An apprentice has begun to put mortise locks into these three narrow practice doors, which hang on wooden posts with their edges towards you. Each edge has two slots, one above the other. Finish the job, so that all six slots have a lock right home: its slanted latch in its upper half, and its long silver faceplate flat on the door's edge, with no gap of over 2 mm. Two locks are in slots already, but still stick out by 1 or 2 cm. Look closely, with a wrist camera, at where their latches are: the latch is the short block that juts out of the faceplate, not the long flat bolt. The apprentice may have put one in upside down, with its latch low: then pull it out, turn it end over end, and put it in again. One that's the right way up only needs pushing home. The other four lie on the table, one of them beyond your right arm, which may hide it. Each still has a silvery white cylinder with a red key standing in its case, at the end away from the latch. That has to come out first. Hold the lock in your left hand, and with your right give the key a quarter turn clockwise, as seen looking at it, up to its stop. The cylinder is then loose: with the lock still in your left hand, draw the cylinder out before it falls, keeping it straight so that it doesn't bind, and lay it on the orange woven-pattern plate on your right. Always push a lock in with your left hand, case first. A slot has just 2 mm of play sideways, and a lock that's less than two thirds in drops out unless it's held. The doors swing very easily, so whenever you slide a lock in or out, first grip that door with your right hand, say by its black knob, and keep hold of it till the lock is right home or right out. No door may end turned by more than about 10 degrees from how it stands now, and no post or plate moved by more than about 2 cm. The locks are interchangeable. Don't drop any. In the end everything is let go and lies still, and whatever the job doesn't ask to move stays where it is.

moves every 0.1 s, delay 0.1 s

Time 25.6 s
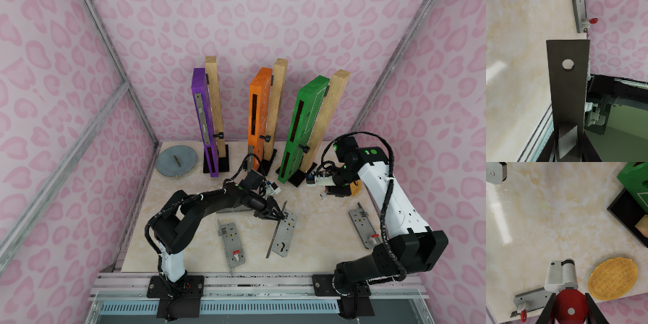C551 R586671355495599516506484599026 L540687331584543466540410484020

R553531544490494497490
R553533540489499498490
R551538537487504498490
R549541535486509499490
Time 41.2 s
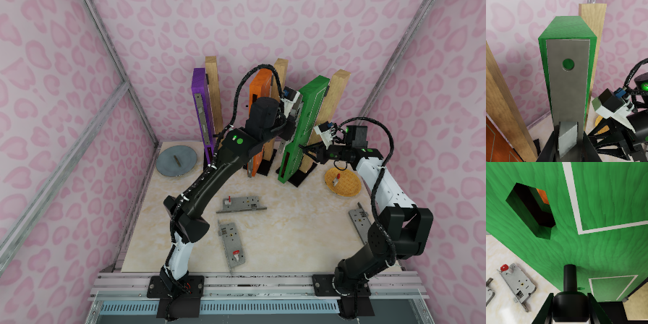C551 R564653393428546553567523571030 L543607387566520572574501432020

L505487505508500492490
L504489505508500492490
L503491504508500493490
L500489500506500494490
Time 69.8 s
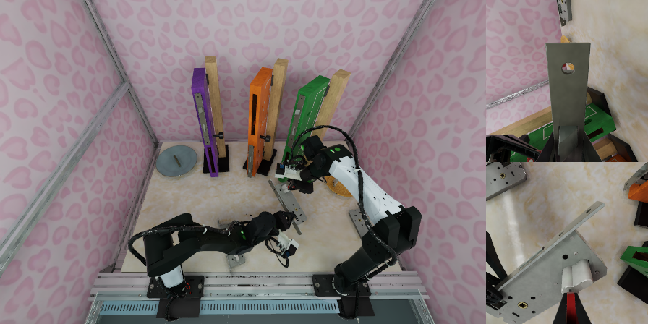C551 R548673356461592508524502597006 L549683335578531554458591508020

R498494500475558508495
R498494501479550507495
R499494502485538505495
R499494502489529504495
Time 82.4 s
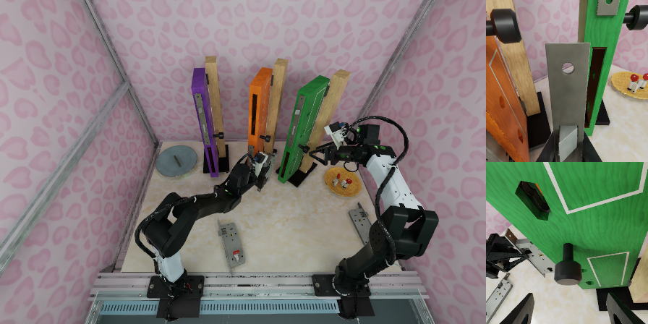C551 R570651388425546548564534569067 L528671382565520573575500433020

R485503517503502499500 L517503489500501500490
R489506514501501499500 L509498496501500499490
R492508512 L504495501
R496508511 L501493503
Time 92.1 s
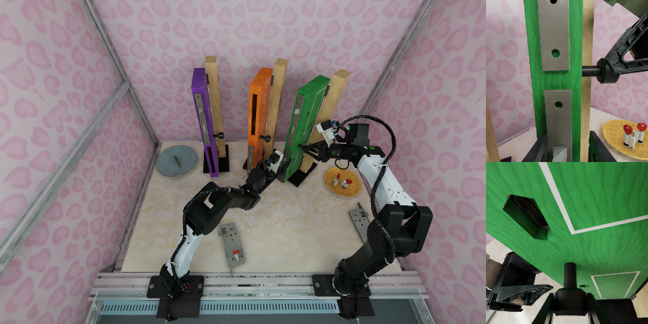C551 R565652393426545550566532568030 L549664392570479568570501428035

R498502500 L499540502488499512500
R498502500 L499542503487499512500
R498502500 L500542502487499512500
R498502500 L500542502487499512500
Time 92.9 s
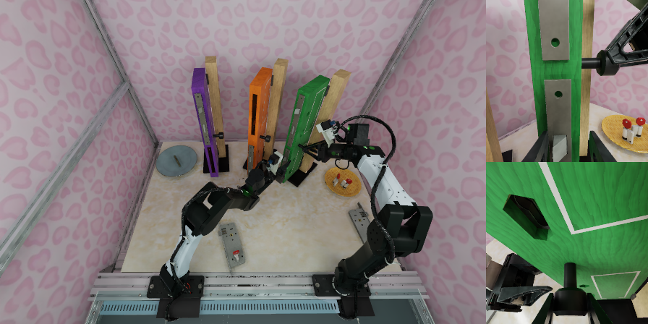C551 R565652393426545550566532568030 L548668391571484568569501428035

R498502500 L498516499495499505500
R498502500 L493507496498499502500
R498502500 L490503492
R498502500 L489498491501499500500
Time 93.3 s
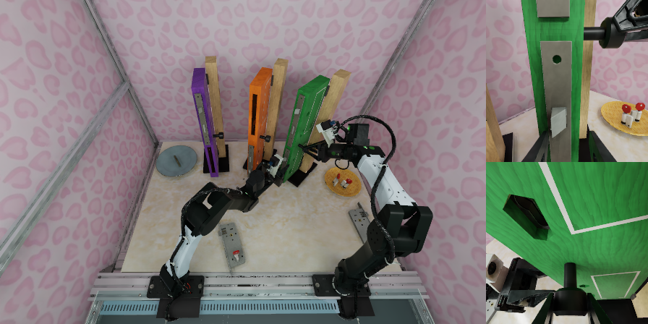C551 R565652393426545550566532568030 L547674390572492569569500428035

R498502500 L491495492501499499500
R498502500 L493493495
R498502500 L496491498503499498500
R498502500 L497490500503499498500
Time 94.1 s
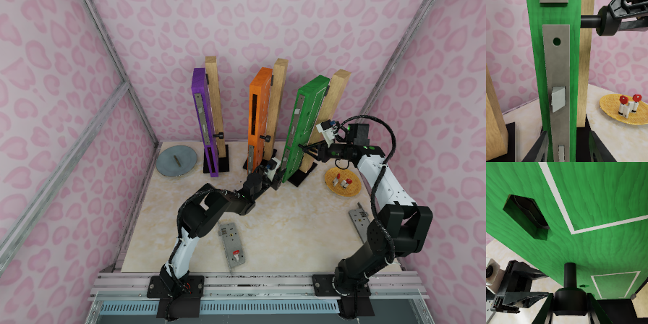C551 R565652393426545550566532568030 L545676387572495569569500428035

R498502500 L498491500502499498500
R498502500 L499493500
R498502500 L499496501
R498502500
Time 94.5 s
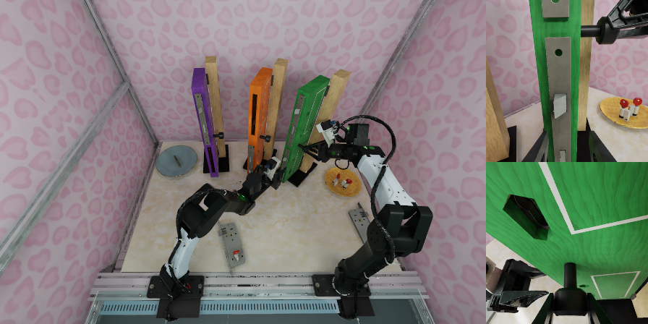C551 R565652393426545550566532568030 L544674387571493570570501429035

R498502500
R498502500
R498502500 L501504502499500501471
R498502500 L502507503499500501471
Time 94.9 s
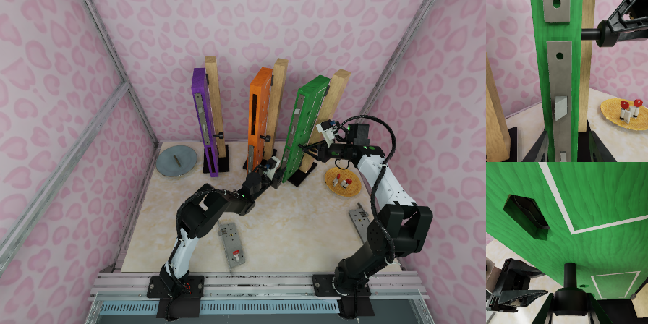C551 R565652393426545550566532568030 L544673387571492570570501429029

R498502500 L502508503499500501486
R498502500 L503510504498500502500
R498502500 L503513506498499502500
R498502500 L503514507497499503500
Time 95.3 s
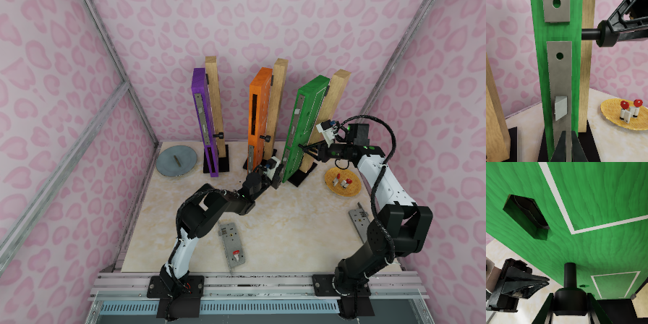C551 R565652393426545550566532568030 L544673387571492570570501429004

R498502500 L504517508497499503500
R498502500 L505520508496499504500
R498502500 L505521509496499504500
R498502500 L505524510495499504500
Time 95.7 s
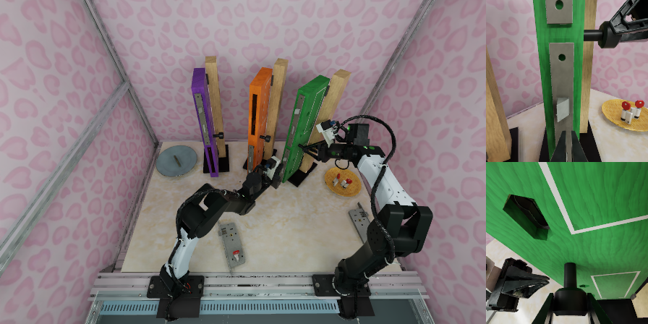C551 R565652393426545550566532568030 L544673388570492571571500429004

R498502500 L506527510495499505500
R498502500 L506527510495499505500
R498502500 L507524511495499505500
R498502500 L508521511496500504500
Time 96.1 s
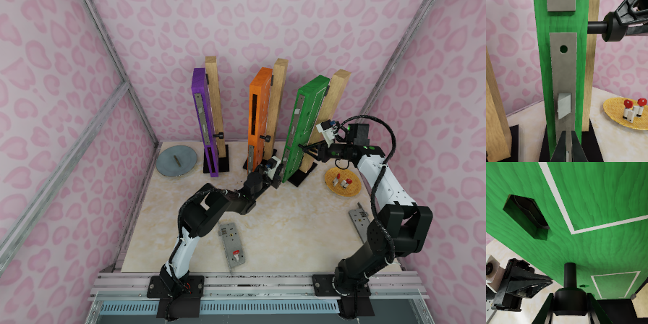C551 R565652393426545550566532568030 L545675389570494571571500430004

R498502500 L509520511496500504500
R498502500 L509520511496500504500
R498502500 L510521512496500504500
R498502500 L509521511496500504500
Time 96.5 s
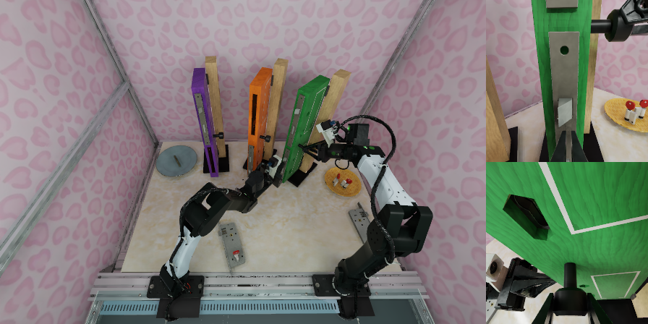C551 R565652393426545550566532568030 L546675391570494571572500430004

R498502500 L509520511496500504500
R498502500 L509518510497500503500
R498502500 L509517510497500503500
R498502500 L509515510497500503500
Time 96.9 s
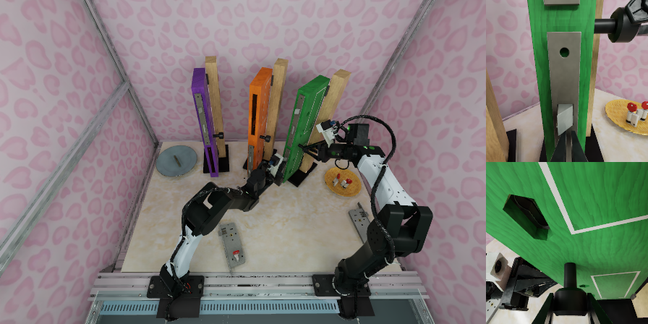C551 R565652393426545550566532568030 L547675392570494571572500430004

R498502500 L510514510497500503500
R498502500 L510513510498500502500
R498502500 L500500500500500500500
R498502500 L500500500
R498502500
R498502500
R500496498501499501490
R502490497502500501490
R502490497502500501538
R501490497502500501538
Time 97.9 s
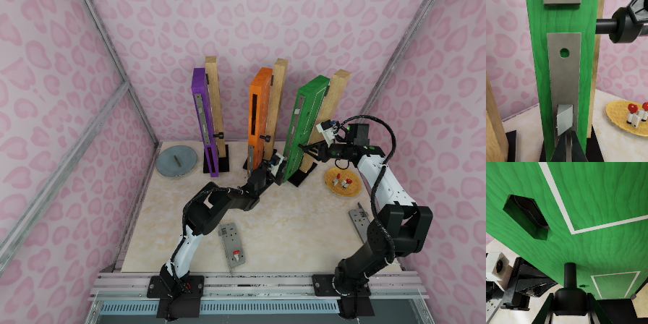C551 R565652393426545550566532568032 L548674393570494571572500430004

R501490497502500501532
R502490496
R502491496
R502491496
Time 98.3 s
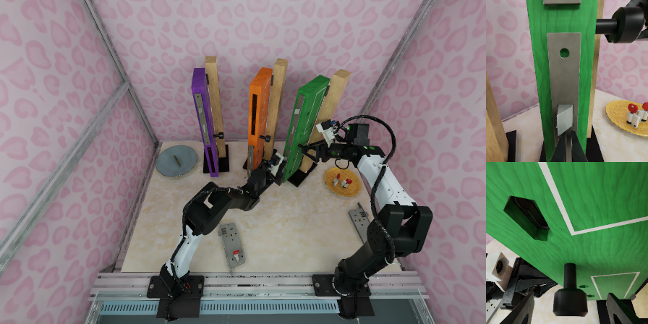C551 R565652393426545550566531568067 L548674393570494571572500430004

R502491496
R505490488500498501500 L498497498501500499500
R508489479498496502500 L495493495502500498500
R521484475500499499500 L490494490
R535478475503502496500 L485494485
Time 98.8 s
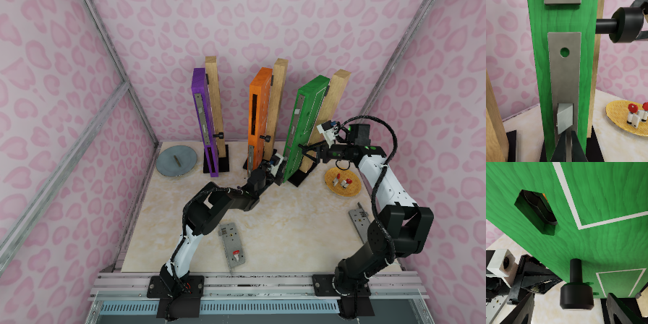C551 R565652390424545548564534569067 L547675392570494572572500430004

R534457474518508483500 L480491483502499498500
R527438473531512472500 L477488483503497497500
R509428473543516462500 L464490476501492497500
R498430477549520457500 L453495469499486498500
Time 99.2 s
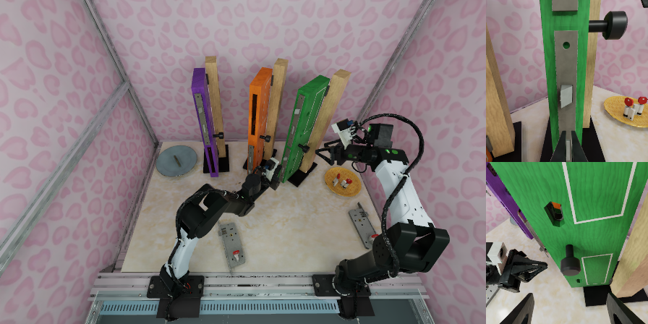C551 R575639382435545562573512568067 L541675386569494573573500431004

R489441493549523462500 L444500469498484499529
R491447510548528468500 L442501474499483499529
R490448520546533479500 L448506484499485499516
R487443520545535488500 L451511492498486500500
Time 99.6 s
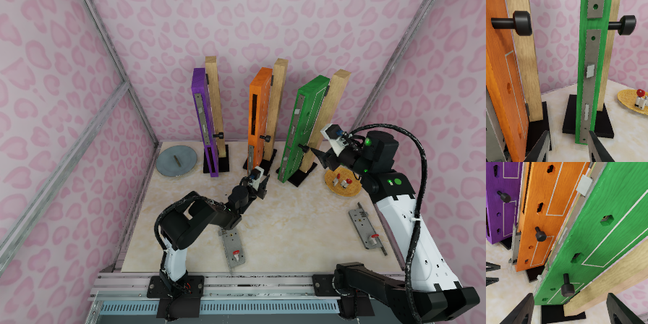C551 R563622374454527585573456553067 L523676377557497582582500443033

R483435512543537500500 L457513502498488501500
R483427504542538510500 L460514509497489502500
R477436499534538521505 L464512518497490502500
R474449496526538529505 L469511522497491502500
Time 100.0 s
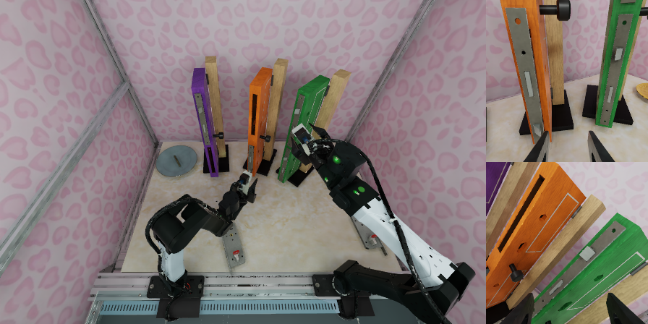C551 R546609375471494596577439519068 L511680376547501589589500453033

R465468498516536535500 L477509526497492502500
R460476500510534540500 L484509530496492502500
R461485510507531542500 L496506529497495501500
R463498518504528542500 L503506526497496501500
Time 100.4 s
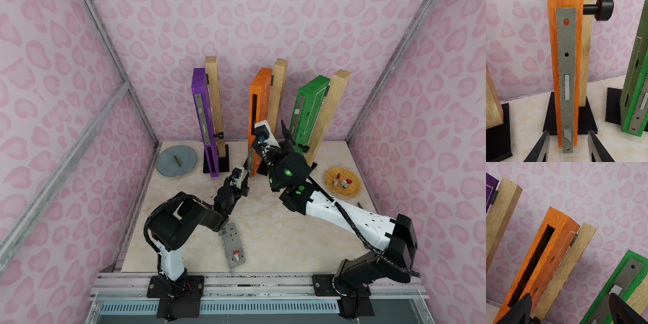C551 R521605377497476597590457492071 L503679383538500593593500462033

R472513533503524536500 L507512519496498502500
R475524544503520530500 L508515514496499502500
R490520542502514521500 L508515512496500502500
R503512537501510514500 L509515510496500502500
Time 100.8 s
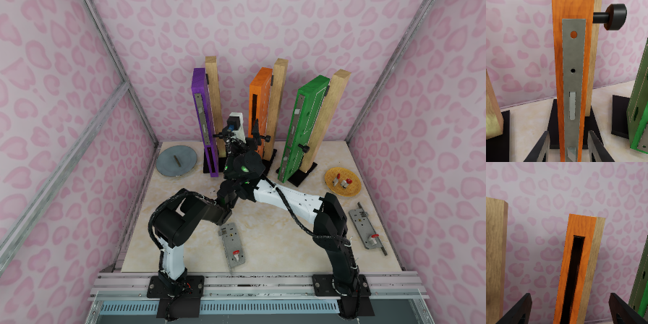C551 R503609388523474594596488473071 L504677389536499593593500464033

R519501526500508510500 L508512508496500502500
R523491517501507509500 L508511507497500501500
R515496509499505506500 L505513506497500502500
R507504505498504503500 L504514505496500502500
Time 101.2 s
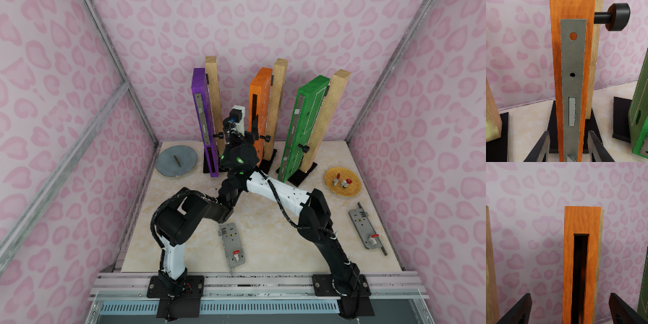C551 R506609396531474591594499467071 L505677390535498594594500465033

R502509505497503501500 L503514504496500502500
R502510505496503500500 L504513504497500502500
R502509505497503500500 L504513504497500501500
R502509505496503500500 L504512504497501501500
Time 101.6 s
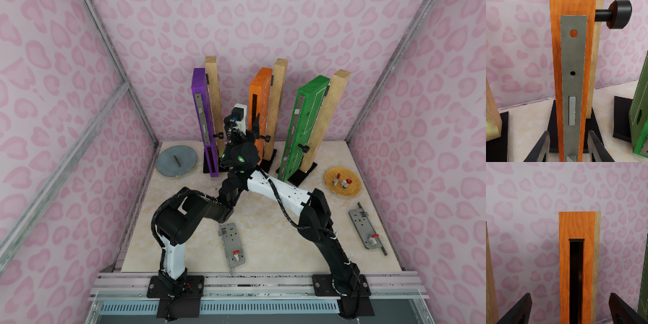C551 R507608396532474591594500467071 L505677391535499594594500465033

R502508505497503500500 L503511503497501501500
R502506504498502500500 L502507501
R502503502 L502503500
L501502500
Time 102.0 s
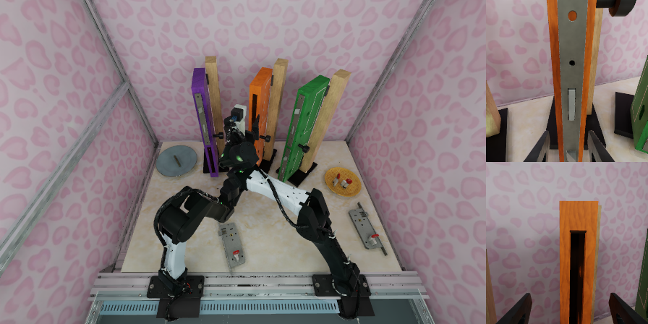C551 R507610397534477591594499465071 L506680391535501594594501465033

hold
hold
hold
hold
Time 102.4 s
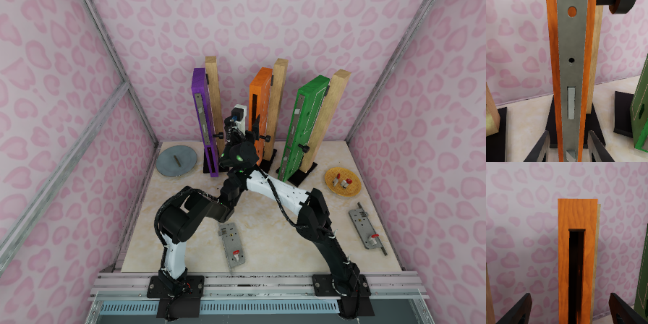C551 R507610397535477591593499464071 L506680391535502594594500465033

hold
hold
hold
R501499506500499499500
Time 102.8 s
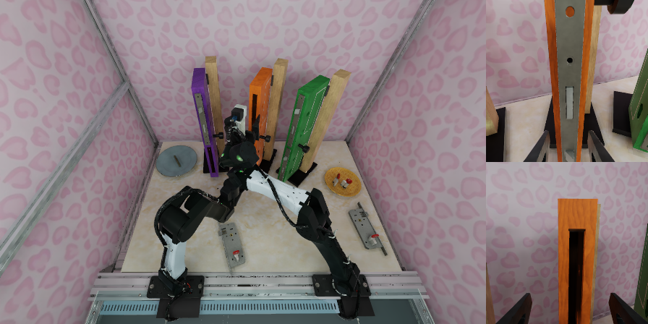C551 R507610397535477591593499464071 L506680391536502593593500464033

R502499513499499498500
R506497519
R509494522500499499500
R506495522
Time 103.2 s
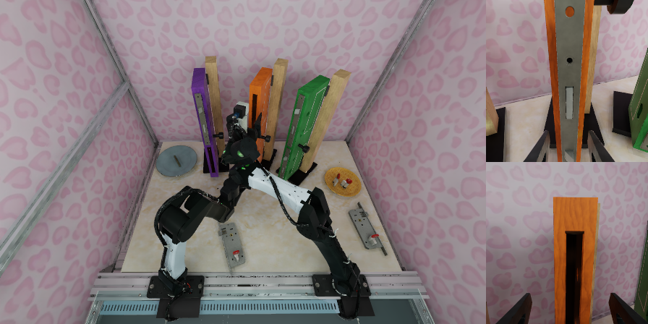C551 R510610400536478591593499463071 L506680391536502593593500464033

R502498522
R499499520500498498500
R499499519
R500498514500498499500
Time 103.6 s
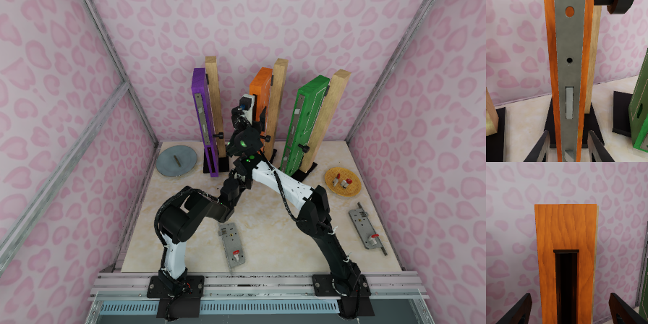C551 R514608406538478590592501461071 L506680391536502593593500464033

R501497509501498499500
R499497505
R497498503
R496498502
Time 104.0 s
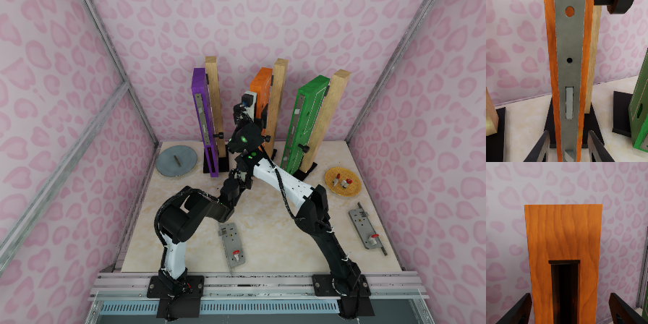C551 R515607409538478590592501461071 L506680391536502593593500464033

R496499502
R496499502501498499460
R496499502501498499460
R497499502501499499460
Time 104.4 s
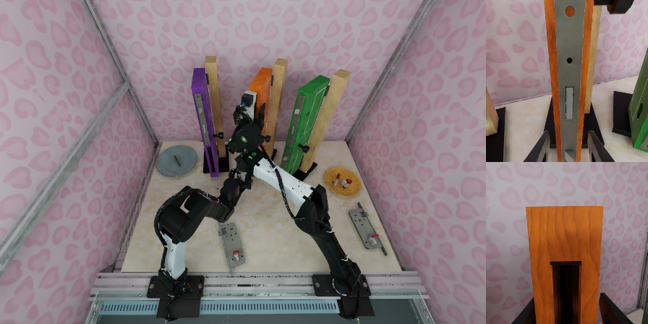C551 R515607409537478590592501462047 L506680391536502593593500464033

R499499501500499500460
R499499501500499500460
R499499501500499500460
hold
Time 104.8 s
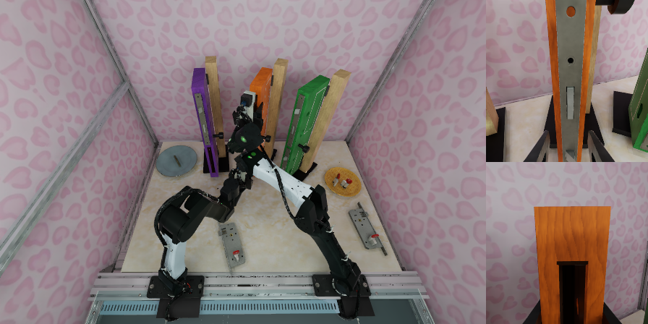C551 R514607409537478590593501462040 L506680391536502593593500464033

hold
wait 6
L504500506500500500510
L507501511501501501510
L509500516501500501505
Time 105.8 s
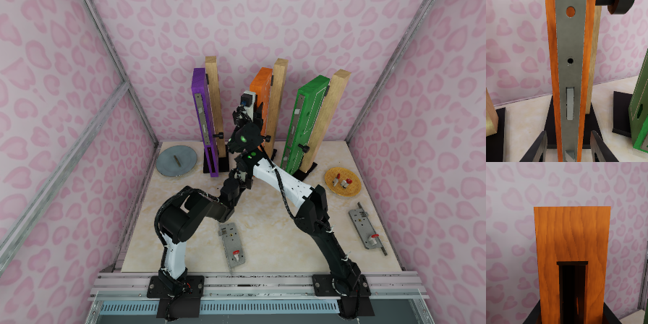C551 R514607409537478590593501462040 L507680392536501593593500464040

L509501517
L508500516
L506500516500500501500
L503500513
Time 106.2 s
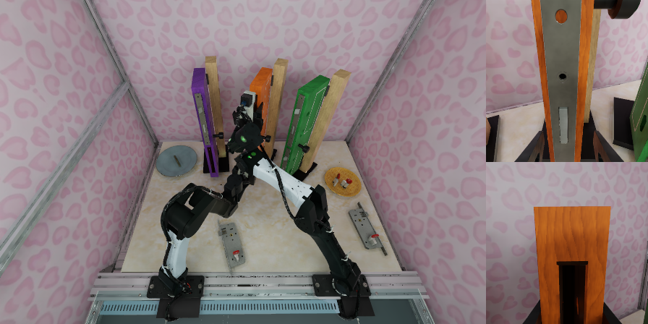C551 R514607409537478590593501462040 L510679397536499593593499464043

L501501510500500501500
L499502506
L499503504
L499503503
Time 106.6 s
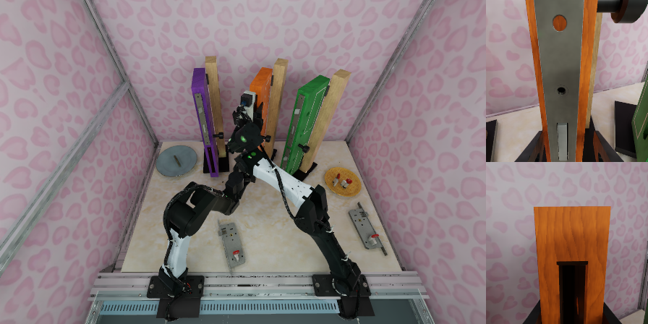C551 R514607409537478590593501462040 L511678399536498593593499464043

L499502503
L499502503
L499502503
L500502502
L500502501
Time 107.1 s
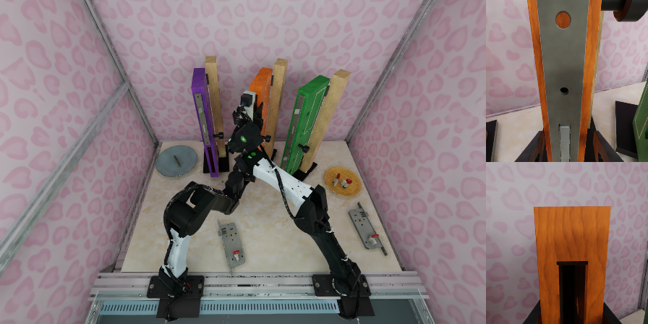C551 R514607409537478590593501462040 L511679400536499593593499464043

hold
hold
hold
hold
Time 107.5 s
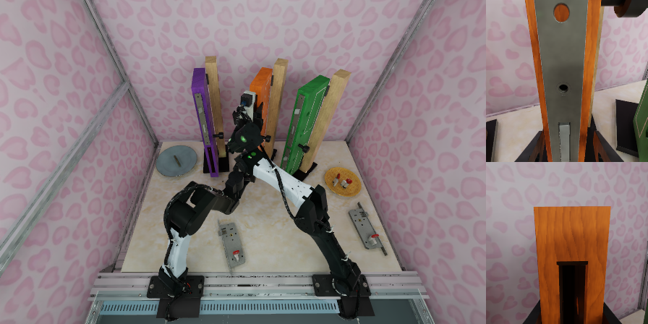C551 R514607409537478590593501462040 L511679400536499593593500464043

hold
L499500501
L497500501
L498500501500500500460
L499500501500500500460
L500500500500500500478
L500500500500500500481
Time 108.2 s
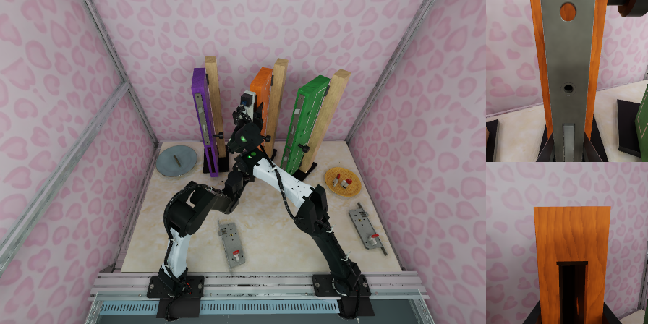C551 R514607409537478590593501462040 L510679400536499593593500464020

L500500500500500500481
L500500500500500500481
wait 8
L501491500502500498490
L501482501505500496490
L501474500507500495490
L501466499509500494490
L499464496510500493490
L498461493511500493490
L496462489511500493490
L495462484511500493490
L492463479511500493490
L491463475510500493490
L489463475510499493490
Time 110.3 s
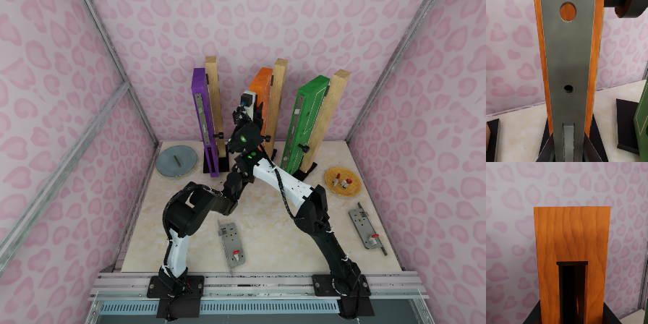C551 R514607409537478590593501462040 L509679398537499593593500463020

L489463475510499493490
L489463475510498493490
L489463475510498493490
L491463481510498492490
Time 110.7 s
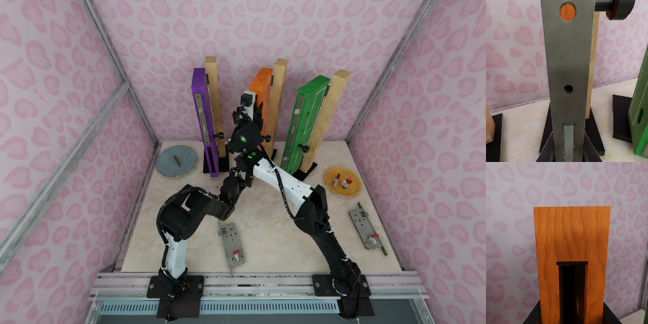C551 R514607409537478590593501462040 L507679393538499593593501462020

L492463482510498492490
L492463482511498492490
L492463481510498492490
L493463484510498492490
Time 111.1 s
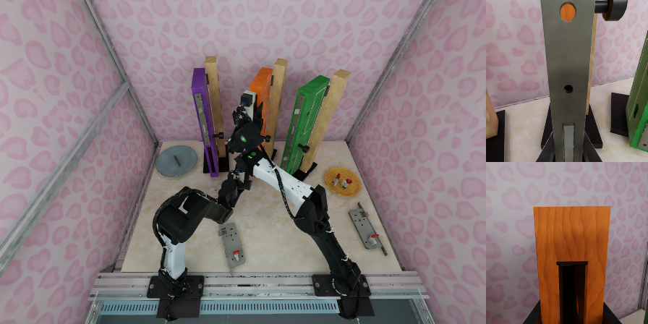C551 R514607409537478590593501462040 L506680389538500593593501462020

L494461485511498492490
L495451485514499490490
L495443484516499488490
L496439484517499488490
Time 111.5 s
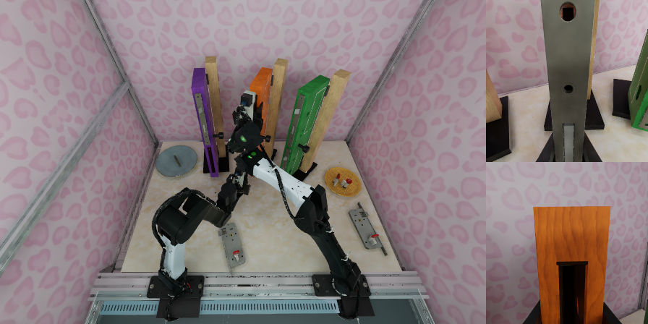C551 R514607409537478590593501462040 L504686387537507593593502463020

L497436487518499487490
L498435490518499487490
L498437491518499487490
L498438491518499487490
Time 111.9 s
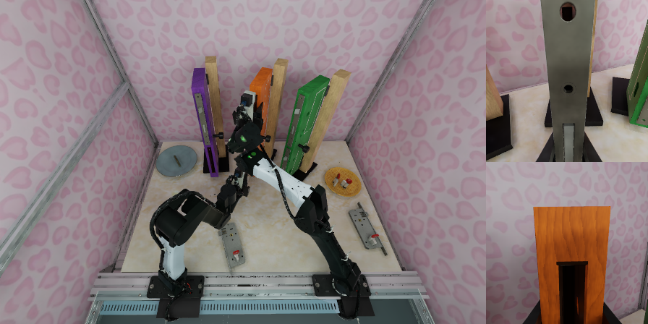C551 R514607409537478590593501462040 L504686385537508593593503463020

L498439491518499487490
L498439491518499487490
L498440492517499487490
L498446495516499488490
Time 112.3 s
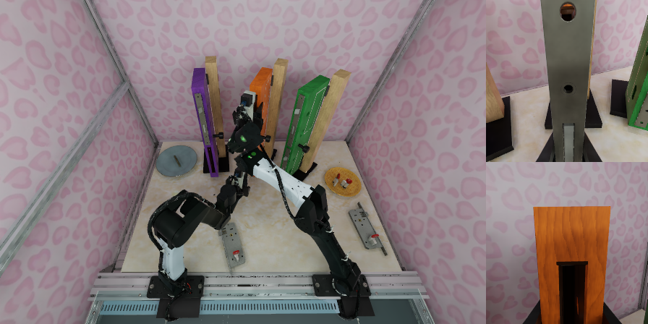C551 R514607409537478590593501462040 L504683384537505593593502463020

L497457497514499489490
L497471498511500492490
L499482499507500494490
L500488499505501496490
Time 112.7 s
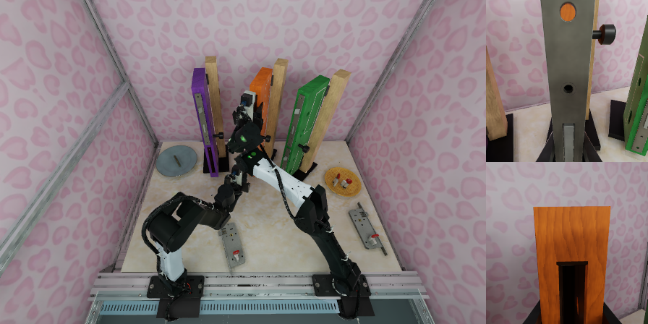C551 R514607409537478590593501462040 L503673384535493593594499465020

L500493499503501497490
L500497500
hold
L501503501
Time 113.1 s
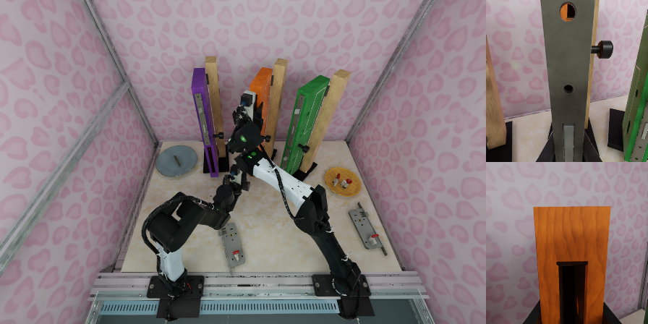C551 R514607409537478590593501462040 L503669383535488593594498465020

L501505501
L502505501
L502505500
R501500497500501501490 L502505500
R503501494499503502490 L501505501
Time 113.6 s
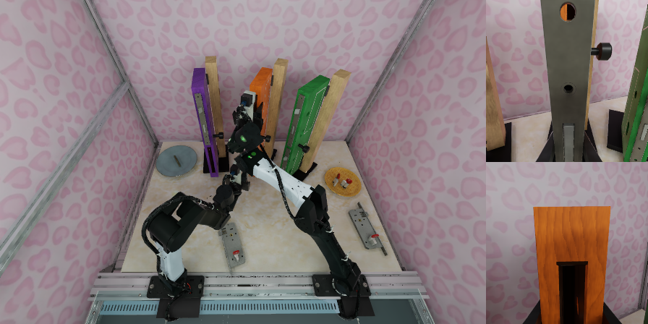C551 R514607409537478590593501462040 L503669383535487593593498464020

R503501494499503502532 L501505501
R503501494499503502532 L501505501
R503501494499503502529 L501505500
R503501494499503502500 L500504501
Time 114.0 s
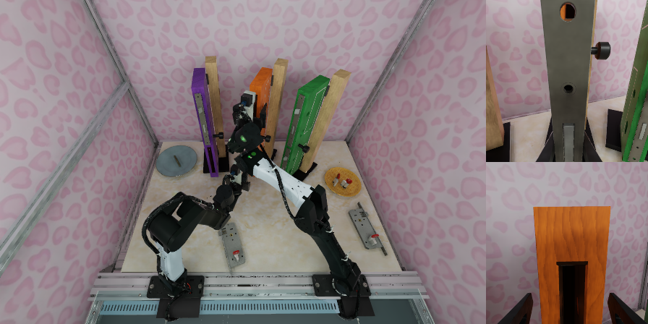C551 R514607409537478590593501462070 L503669383536488593593498464020

R504501495499503502500 L500502500
R503501497
R502501498
R498494488502500500500 L502504498497504502490
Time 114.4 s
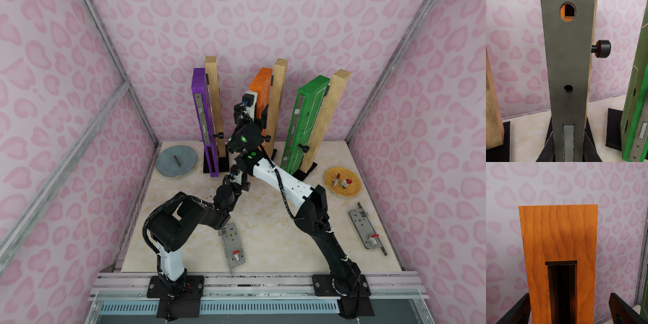C551 R516607408540479589591503459071 L503670383536488593593498464020

R495487478504498500500 L503506495494509503490
R488485464504495496500 L502504490491513503490
R486478453504493493500 L497497487490515502490
R493465443506491492500 L494488486491515500490
